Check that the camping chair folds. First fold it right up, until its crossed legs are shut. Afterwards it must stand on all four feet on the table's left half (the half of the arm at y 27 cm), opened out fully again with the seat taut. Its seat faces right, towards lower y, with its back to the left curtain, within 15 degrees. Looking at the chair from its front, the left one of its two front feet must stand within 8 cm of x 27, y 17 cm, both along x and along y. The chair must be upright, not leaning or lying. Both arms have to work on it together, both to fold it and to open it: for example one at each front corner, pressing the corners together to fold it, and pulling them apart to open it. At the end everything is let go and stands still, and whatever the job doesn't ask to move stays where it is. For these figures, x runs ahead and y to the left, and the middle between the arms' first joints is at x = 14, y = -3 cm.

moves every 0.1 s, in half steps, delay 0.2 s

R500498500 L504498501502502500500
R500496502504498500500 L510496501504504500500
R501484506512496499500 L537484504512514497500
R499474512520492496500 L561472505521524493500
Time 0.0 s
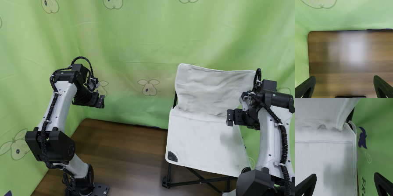C537 R602628366512586549598499478094 L430629400514588545598495479094

R498456520534486494500 L596454508533538488500
R495440525545480492500 L620436507544548482500
R493426529556478493500 L638420507551556476500
R490418533562474492500 L644414511555560469500
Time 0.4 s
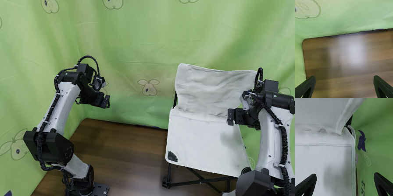C537 R603626368513582556598499480094 L441626402524583550593495464094

R487416538564472494500 L647410514554560465500
R487414542564470494500 L649408516554562461500
R485410542566468494500 L653404514553564457500
R485404542568468494500 L655398511551566453500
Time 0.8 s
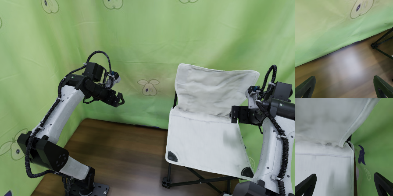C537 R604618371509565575599502486094 L464618404551567554577492437094

R481402539568468494500 L657398511548566450500
R480396537570468493500 L661400513544568448500
R478394533570468493500 L658406511540566445500
R479392529568470496500 L656404507535566443500
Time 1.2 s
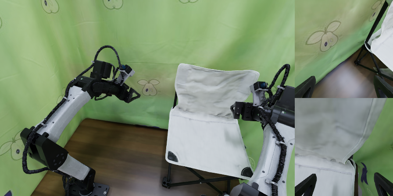C537 R605609378501543590600504497094 L487608407579543545553492415094

R477394525564470498500 L639402499529560444500
R476398519560472499500 L624402495526556446500
R477410511550476498500 L593404489522546453500
R476420503542480497500 L571400485521538457500
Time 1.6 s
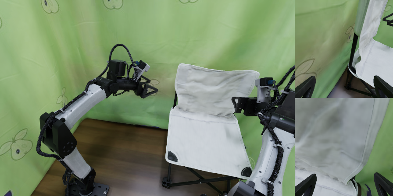C537 R605600384492519598600506507094 L511604411595521522525490404094

R477434495534486494500 L540410481520526467500
R481450492524488495500 L524424481517518476500
R483462490517492494500 L510444483514512484500
R482468488513492494500 L506456487511508489500
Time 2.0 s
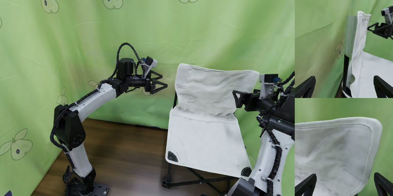C537 R604594386487505599599505513094 L520597412599506510510492401094

R485474490509494495500 L505468491507506491500
R484480488507494495500 L505472493507504493500
R485482490507494495500 L505472493507504493500
R487482490507496495500 L503476496505504495500
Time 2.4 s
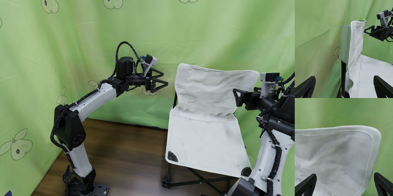C537 R603592386485502599599504515094 L520594411600503508508494401094

R491488491506496497500 L501484496
R493494495 L502494498
R496496499
L500504502
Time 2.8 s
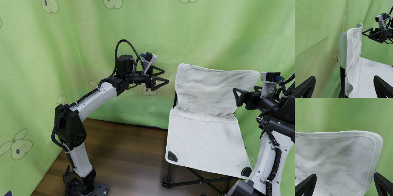C537 R602589384483499599599502517094 L521591410600500506506497400094

R504506503 L500504502
R504506503 L500504502
R504506503
R504506503
R504506503
R504504503
R504504501
R504504501
R516502500498494500500 L516502502500504500494
R528500497498486500500 L533500506500508500494
R527498505498476500500 L557498507500514500488
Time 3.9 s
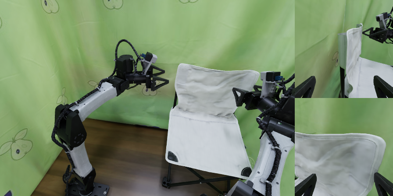C537 R602589384483499598598502517094 L521591410600500506506497400091

R512486513502468498500 L571498505500516500488
R483472522507462493500 L572500499498514500490
R465464526509462491500 L570502495496512502495
R456466532511464491500 L548504496496506502500
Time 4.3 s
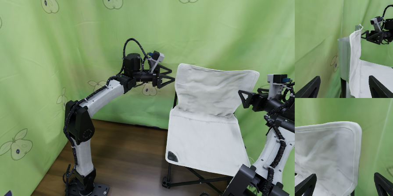C537 R608593388472502596596508527094 L534590412600499497497498400075

R448468539509464491500 L530504500
R452474534507468493500 L510508503495498505494
R459474527507474493500 L503506506496498502494
R468476516507482493500 L501508506496496502488
